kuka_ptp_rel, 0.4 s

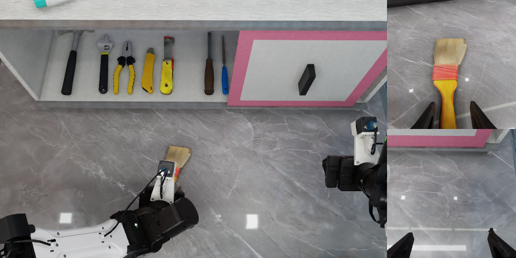R joints -14 57 38 -36 -8 -12, 262 -345 121, 57 0 -82, 0 -100 0, 92. L joints -65 90 35 1 -35 -45, 225 55 36, 71 -15 -69, -19 -98 1, 44. Camera -1 -9 879, 42 1 -91, 0 -100 -1

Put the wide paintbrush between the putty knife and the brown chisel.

R: GRIP(92.9)
L: PTP_REL {A1 -0.18, A2 2.51, A3 -1.17, A4 3.58, A5 -0.26, A6 -0.02}
L: GRIP(44.3)
